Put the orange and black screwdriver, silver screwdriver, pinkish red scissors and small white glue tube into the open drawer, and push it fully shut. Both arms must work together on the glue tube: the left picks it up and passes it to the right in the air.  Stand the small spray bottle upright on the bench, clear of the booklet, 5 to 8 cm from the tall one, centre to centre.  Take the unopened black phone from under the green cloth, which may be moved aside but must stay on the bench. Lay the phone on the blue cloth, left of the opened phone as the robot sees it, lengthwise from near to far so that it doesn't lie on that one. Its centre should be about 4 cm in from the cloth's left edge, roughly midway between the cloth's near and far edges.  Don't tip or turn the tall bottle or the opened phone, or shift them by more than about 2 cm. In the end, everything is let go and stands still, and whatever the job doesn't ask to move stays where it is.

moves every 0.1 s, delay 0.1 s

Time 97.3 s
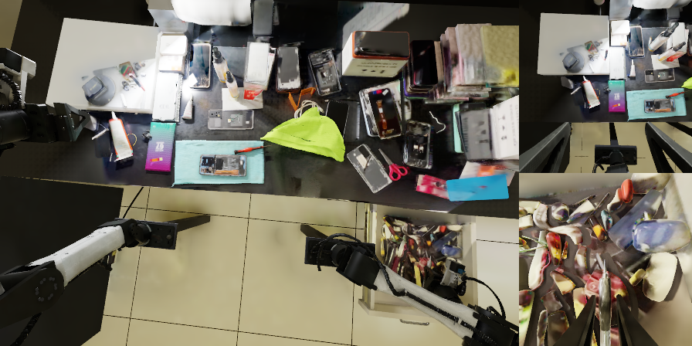C582 R651738190512585551597501475027 L395610293502587550600502493094

hold
hold
R501487500
R500474500501500500500
R500460501
R504445500501499498500
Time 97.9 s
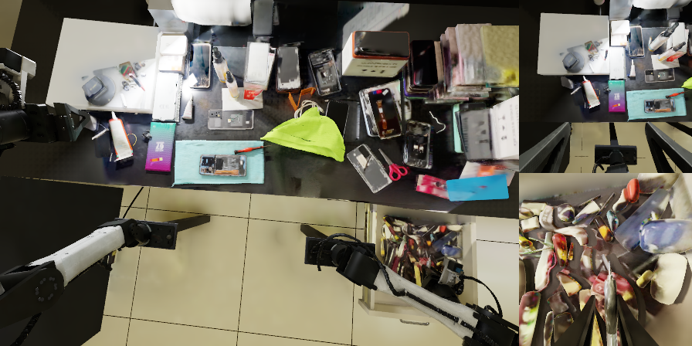C582 R649737191510585552597504476027 L395610293502587550600502493094

R503440504501499496500
R498443510502499496500
R489451519
R485457523
R485459526502499499500
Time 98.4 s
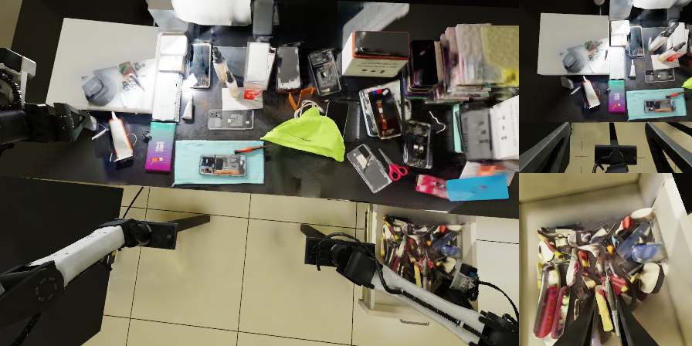C582 R646720194512583554597502475027 L395610293502587550600502493094

R489459527
R493458527501500496500
R492459526501501496500
R493460525500501496500
R494461524500502495500
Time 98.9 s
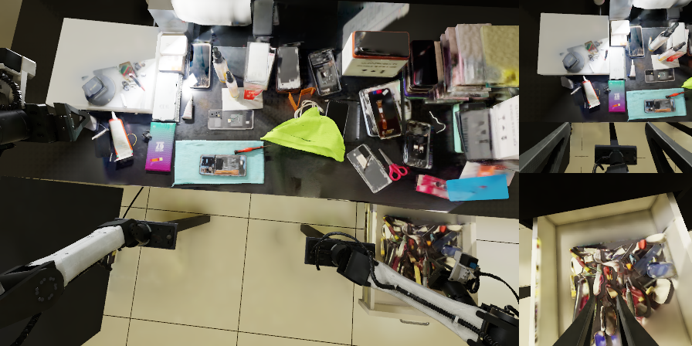C582 R636707205509582557597505477027 L395610293502587550600502493094

R495461524500502495500
R494461524500502495500
R494462525501501495500
R492463526501501495500
R490464527501501496500
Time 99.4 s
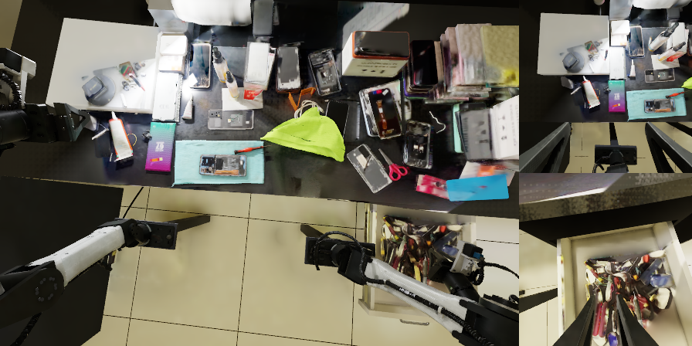C582 R629694215510581558597503478027 L395610293502587550600502493094

R487465529502502497500
R486467530502502498500
R484470532502502498500
R483473533502502499540
R482475535503502499540
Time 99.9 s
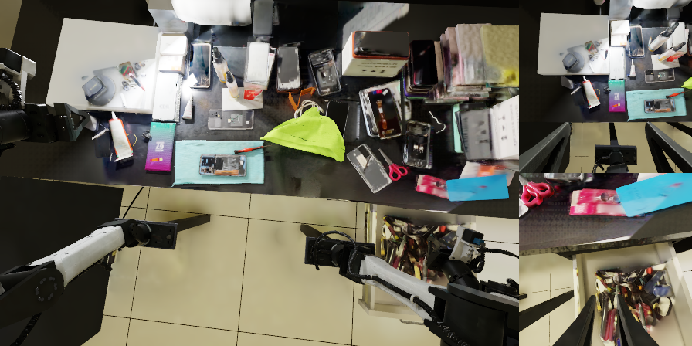C582 R622683227512580559598501479038 L395610293502587550600502493094

R484478535503503498537
R484481535503503498519
R487484536502503496509
R490485536502504495500
R492487537503504495500
